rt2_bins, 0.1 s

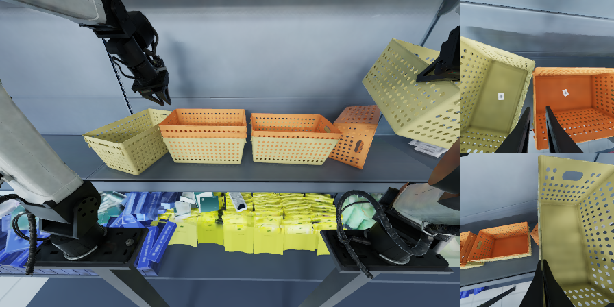R 198 -396 305, 84 -9 -53, -17 -98 -9, 2. L 375 237 207, 46 -16 -87, -4 -99 16, 22. Camera -156 2 351, 83 2 -56, 1 -100 -1

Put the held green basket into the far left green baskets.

0 129 141 127 113 133 152 255 121 117 132 133 123 109 192
